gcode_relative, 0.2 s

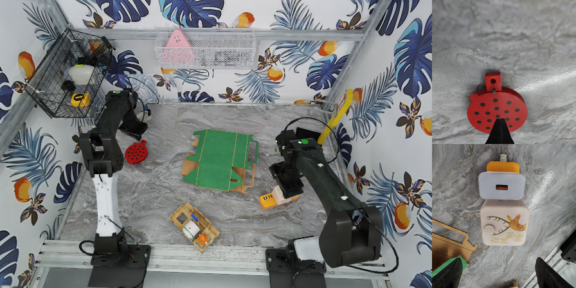R 224 -260 134, -1 1 -100, -93 -36 1, 78. L 470 331 71, -2 0 -100, -34 -94 0, 0. Camera -116 -43 903, 56 3 -83, 3 -100 -1

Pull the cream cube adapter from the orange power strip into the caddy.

T1 G91 G1 X-0.1 Y-1.6 Z-2.1 A0.0 B0.0 C0.0 S79.4
